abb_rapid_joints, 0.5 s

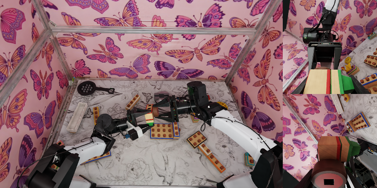R joints 26 86 68 -14 -59 92, 282 -2 285, 0 96 -26, -50 -23 -84, 51. L joints -27 80 29 67 53 44, 248 27 278, 16 -97 17, -51 -23 -83, 63. Camera -116 71 879, 64 -1 -77, 0 -100 1
T_ROB_R: MoveAbsJ [25.6,85.5,67.8,-13.8,-59.2,92.2], vmax, fine, tool0;
T_ROB_R: g_MoveTo 50.8;
T_ROB_L: MoveAbsJ [-27.1,80.0,29.2,67.0,52.6,44.0], vmax, fine, tool0;
T_ROB_L: g_MoveTo 63.2;

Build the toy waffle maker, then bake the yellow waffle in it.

T_ROB_R: MoveAbsJ [23.1,84.0,68.6,-13.7,-59.1,92.0], vmax, fine, tool0;
T_ROB_R: g_MoveTo 36.3;
T_ROB_L: MoveAbsJ [-24.9,80.6,27.7,64.8,48.0,43.8], vmax, fine, tool0;
T_ROB_L: g_MoveTo 49.0;
